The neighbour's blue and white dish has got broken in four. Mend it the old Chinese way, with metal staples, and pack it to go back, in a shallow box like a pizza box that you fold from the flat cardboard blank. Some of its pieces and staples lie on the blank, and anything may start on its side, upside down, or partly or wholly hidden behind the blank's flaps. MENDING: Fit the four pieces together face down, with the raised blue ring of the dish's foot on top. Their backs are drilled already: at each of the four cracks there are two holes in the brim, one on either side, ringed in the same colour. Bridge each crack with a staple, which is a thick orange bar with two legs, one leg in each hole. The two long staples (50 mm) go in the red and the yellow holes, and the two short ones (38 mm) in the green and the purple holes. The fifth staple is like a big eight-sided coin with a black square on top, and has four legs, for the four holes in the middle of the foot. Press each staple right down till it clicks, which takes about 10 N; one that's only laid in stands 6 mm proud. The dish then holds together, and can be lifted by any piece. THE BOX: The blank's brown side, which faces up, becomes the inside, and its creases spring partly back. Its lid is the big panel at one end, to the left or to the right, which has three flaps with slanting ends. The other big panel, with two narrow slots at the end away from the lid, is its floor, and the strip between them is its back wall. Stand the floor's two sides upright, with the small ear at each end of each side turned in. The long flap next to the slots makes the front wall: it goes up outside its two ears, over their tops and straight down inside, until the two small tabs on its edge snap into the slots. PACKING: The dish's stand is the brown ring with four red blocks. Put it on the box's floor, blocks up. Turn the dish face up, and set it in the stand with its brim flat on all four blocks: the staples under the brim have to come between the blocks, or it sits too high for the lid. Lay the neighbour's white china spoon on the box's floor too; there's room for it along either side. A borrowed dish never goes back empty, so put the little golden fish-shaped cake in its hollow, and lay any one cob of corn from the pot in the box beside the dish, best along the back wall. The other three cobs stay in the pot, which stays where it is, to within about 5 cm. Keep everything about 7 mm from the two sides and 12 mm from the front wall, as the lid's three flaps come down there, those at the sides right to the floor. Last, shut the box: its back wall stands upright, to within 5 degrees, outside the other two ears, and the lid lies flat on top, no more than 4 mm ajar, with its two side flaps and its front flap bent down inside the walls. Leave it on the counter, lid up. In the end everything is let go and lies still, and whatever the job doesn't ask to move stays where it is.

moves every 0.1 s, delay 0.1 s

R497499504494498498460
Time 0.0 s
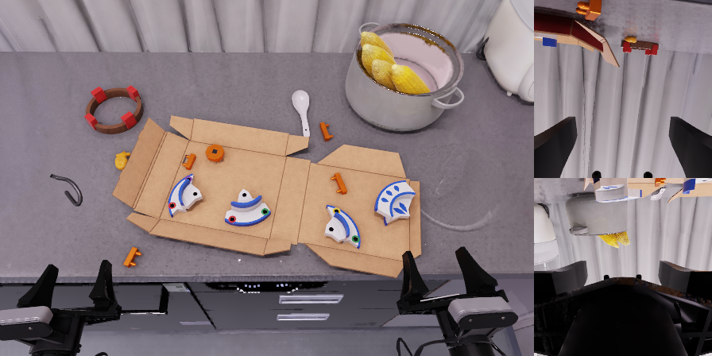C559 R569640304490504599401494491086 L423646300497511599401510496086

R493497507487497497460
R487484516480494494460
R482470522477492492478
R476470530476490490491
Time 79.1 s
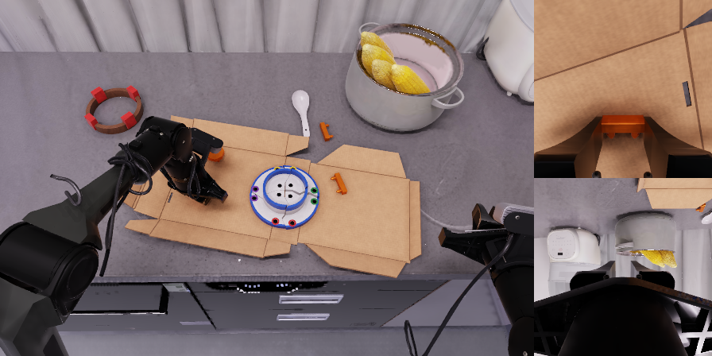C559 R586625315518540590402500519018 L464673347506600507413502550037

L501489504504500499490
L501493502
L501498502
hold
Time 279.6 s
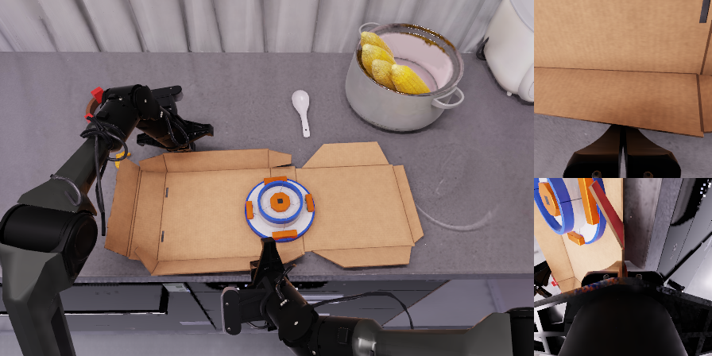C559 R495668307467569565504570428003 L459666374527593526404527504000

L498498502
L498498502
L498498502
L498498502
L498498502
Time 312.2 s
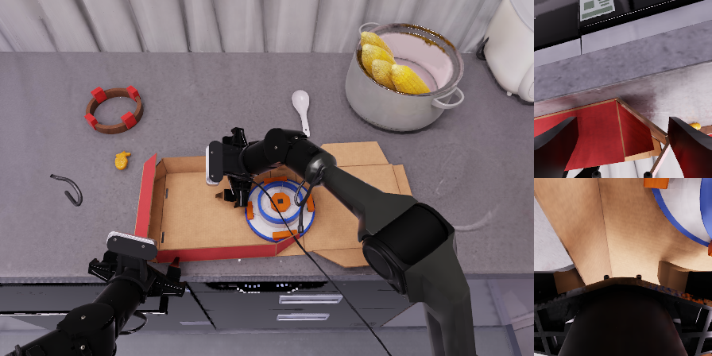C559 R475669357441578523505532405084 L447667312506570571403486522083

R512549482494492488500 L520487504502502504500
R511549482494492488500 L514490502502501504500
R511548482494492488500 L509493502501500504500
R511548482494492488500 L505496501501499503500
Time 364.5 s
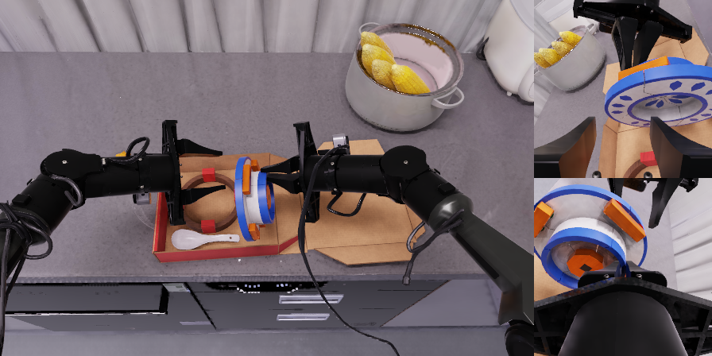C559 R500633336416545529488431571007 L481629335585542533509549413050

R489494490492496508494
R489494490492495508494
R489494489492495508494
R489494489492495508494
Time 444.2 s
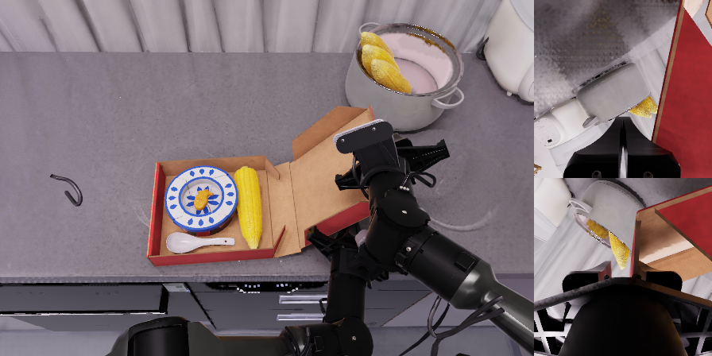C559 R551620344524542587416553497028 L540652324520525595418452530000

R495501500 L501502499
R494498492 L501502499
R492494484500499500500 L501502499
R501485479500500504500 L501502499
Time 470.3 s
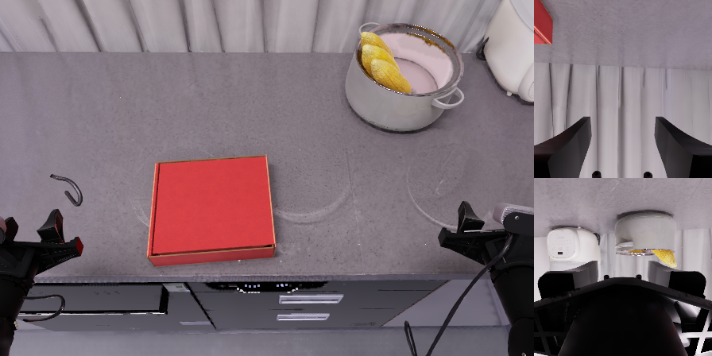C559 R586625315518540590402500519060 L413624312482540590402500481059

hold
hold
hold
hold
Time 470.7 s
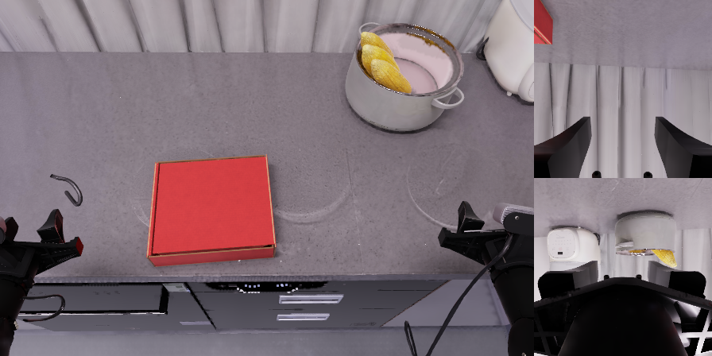C559 R586625315518540590402500519060 L413624312482540590402500481059

hold
hold
hold
hold
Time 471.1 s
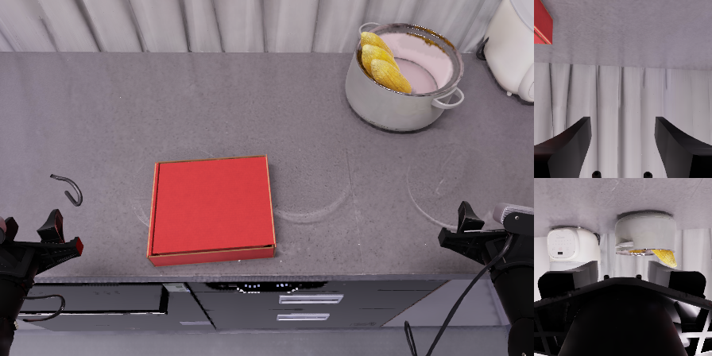C559 R586625315518540590402500519060 L413624312482540590402500481059

done
